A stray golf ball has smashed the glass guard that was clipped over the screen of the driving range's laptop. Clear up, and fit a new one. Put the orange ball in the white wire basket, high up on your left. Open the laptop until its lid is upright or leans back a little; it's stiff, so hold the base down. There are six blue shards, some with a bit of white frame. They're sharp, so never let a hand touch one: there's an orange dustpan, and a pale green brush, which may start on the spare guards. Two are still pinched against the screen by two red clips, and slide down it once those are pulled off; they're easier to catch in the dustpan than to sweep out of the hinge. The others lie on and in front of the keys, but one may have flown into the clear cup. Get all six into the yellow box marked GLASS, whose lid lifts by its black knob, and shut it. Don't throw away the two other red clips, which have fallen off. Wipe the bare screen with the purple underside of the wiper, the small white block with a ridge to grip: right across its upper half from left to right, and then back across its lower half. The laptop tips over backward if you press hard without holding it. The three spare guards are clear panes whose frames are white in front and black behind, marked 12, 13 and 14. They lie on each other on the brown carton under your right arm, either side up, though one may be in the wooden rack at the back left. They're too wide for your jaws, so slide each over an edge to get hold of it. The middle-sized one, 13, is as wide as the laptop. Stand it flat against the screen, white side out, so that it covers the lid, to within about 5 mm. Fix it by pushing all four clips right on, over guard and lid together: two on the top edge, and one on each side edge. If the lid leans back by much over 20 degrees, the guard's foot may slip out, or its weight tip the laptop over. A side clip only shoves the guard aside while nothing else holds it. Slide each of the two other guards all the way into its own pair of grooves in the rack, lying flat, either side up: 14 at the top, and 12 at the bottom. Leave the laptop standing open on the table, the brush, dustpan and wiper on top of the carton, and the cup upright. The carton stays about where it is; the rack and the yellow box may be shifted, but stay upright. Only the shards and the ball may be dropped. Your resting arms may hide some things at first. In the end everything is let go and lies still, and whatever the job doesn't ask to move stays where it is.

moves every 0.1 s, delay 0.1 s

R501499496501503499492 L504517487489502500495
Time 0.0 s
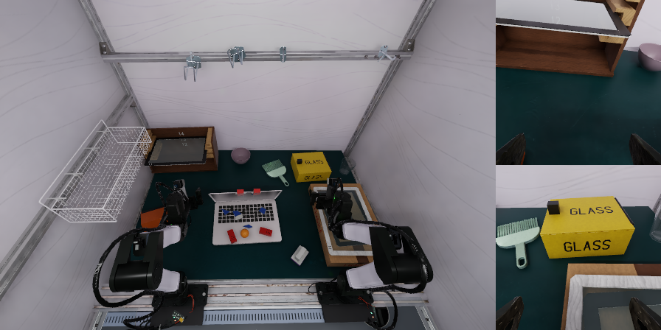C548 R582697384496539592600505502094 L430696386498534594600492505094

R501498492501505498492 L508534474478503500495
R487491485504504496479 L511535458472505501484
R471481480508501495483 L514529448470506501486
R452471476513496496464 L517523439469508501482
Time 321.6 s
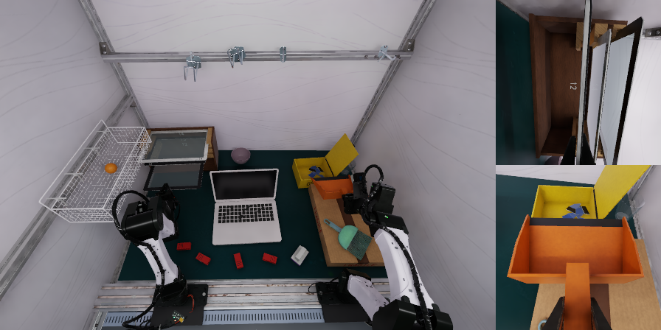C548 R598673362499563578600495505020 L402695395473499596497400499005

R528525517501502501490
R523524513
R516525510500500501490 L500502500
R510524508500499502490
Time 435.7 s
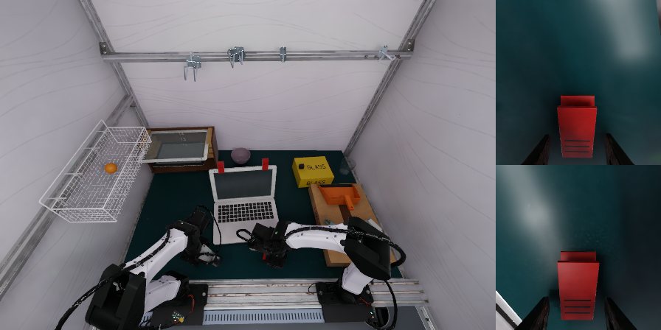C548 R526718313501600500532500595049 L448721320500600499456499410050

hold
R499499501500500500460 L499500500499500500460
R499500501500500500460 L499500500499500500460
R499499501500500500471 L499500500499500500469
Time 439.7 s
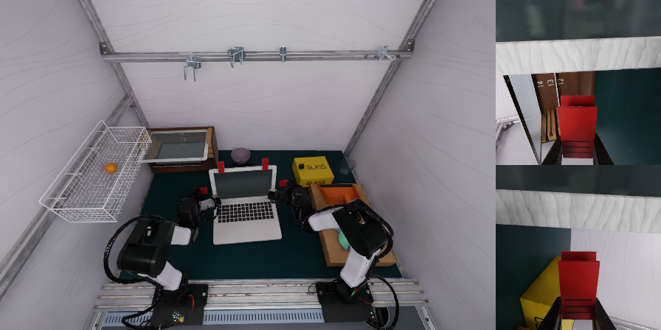C548 R549697394495524597495403524025 L440695387493527596497596473027

R488484499507499504490 L510480506509499496490
R492483501507500505490 L504479506509498496490
R497483502507501505490 L500478506509497497490
R498483503507501505490 L499478507509498497490
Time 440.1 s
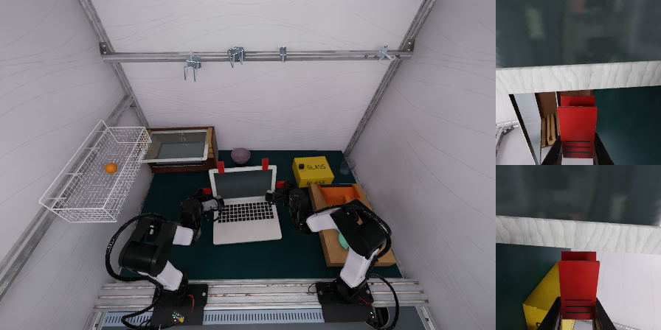C548 R547697393493524597495403523025 L443696387494527596497596473027

R498483503507501505490 L499478507509498497490
R498484503507502505490 L499478507509498497490
R498485502506501504490 L499479506509498497490
R498488501505501503490 L500483505507499498490
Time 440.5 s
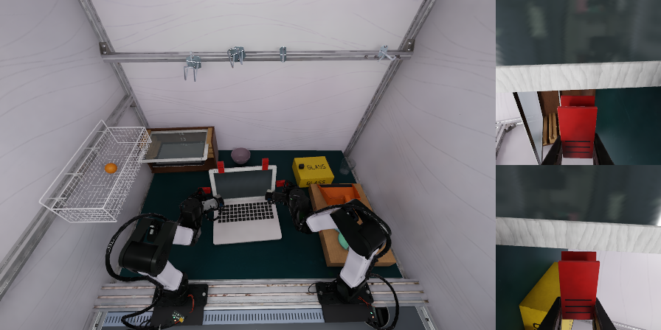C548 R546695393493520598497402520025 L443693388493523597499597476027

R499493501503501502490 L500489503504500498490
R500496500 L501495501
hold
hold
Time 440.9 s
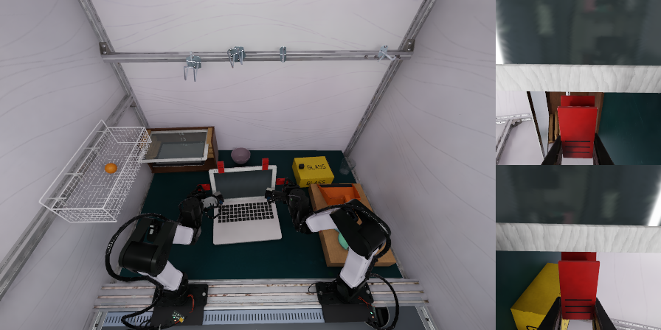C548 R546692394494517598499401517025 L443691389493520598501598480027

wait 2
R498502500
R496503500
R495503500499499500490
R494503500
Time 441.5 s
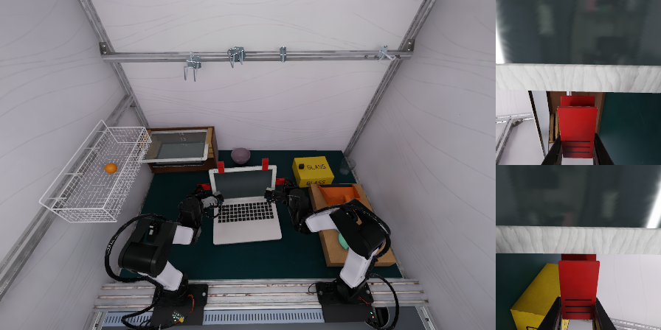C548 R545693394493517598499401517025 L443690389493519598501598481027

R495502498 L500502500
R496502497 L500502500
R497503496 L500502500
R496503495 L500502500
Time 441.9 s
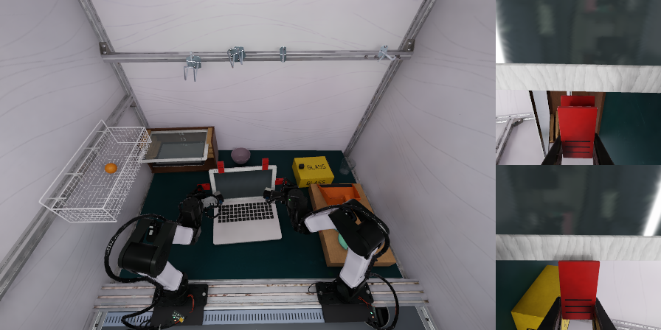C548 R544692393494516598499401516025 L443690389493520598501598480027

R493503495
R491502495
R487502496498497500490
R484502496498495500490
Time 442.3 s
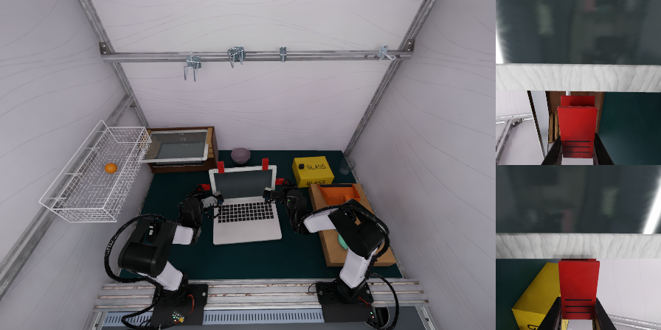C548 R544692393497516599500401516025 L443691389493520598501598480027

R484502496498494500490
R482502496499493500490
R480502496499492501490
R479502496499492501490
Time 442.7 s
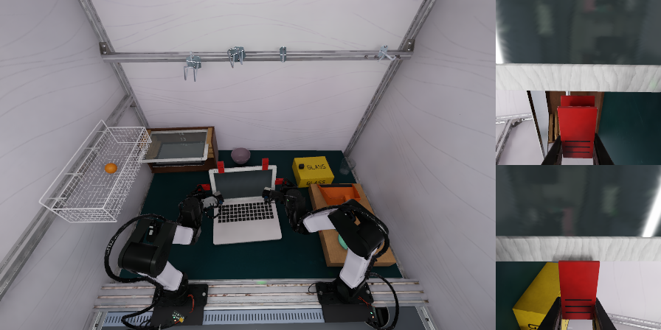C548 R544692393497517599500401517025 L443691389493520598501598480027

R478502495499491501490
R476501495499490501490
R478501495499490500490
R478501495499490500490
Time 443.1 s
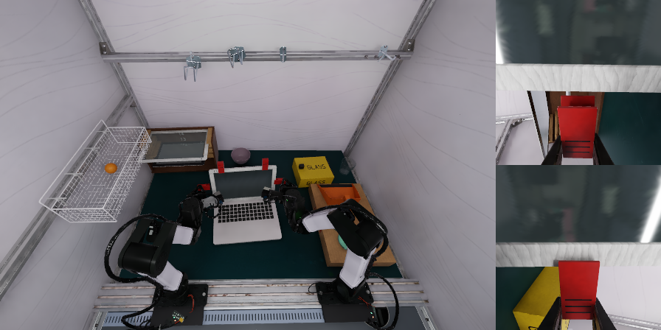C548 R543692393497517599500401517025 L443690389493520598501598480027

R478502495499490500490
R478502495499490500490
R478501495499490500490
R479501495499491500490
R482502495499491500490
R484502495499492501490
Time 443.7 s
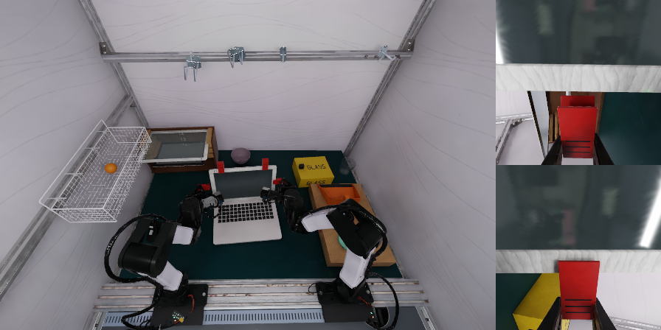C548 R541692393495517598500401517025 L443690389493520598501598480027

R488502496499493500490
R489502496499494500490
R489502496499494500490
R489502496499494501490 L500500500500499500490
R489502496499494501490 L502500500500498501490
R489502496499494500490 L504500500
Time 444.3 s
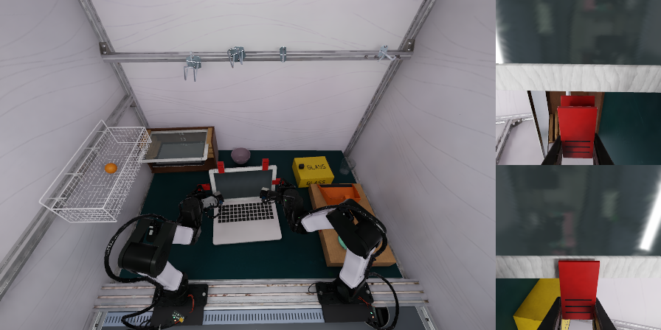C548 R541692393494517598500401517025 L443690389493520598501598480027

R489502496499494500490 L505501500
R489502496499494500490 L505502500
R488502496499494501490 L505503500
R489502496499494501490 L504504499
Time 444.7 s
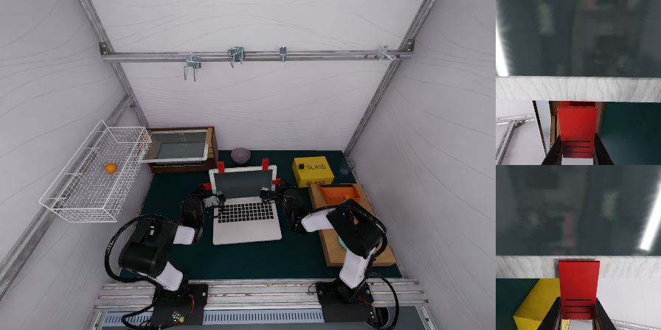C548 R541692393494517598500401517025 L446689389493519598500598481027

R489502496499494500490 L502505497
R489502496499494500490 L502505496
R489502496499494501490 L503504495
R489502496499494500490 L505504496
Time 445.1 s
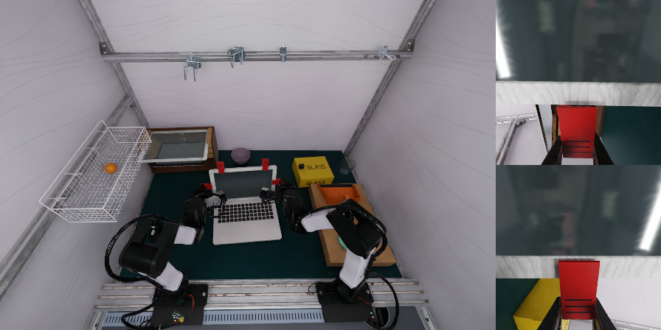C548 R541692393494517598500401517025 L446689389491519598500598481027

R489502496499494501490 L507504497
R489502496499494500490 L510504498499502499490
R489502496499494500490 L513504498499504499490
R489502496499494501490 L513504499499504499490
